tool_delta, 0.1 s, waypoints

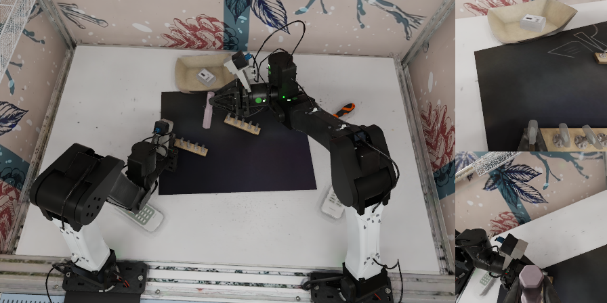R -22 704 468, -99 11 -5, 1 44 90, 19. L -145 860 428, 31 42 85, 94 0 -34, 5. Camera 891, 2 91 42, 100 -2 0

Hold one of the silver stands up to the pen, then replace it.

R500500499500500500487 L495502501500500501498
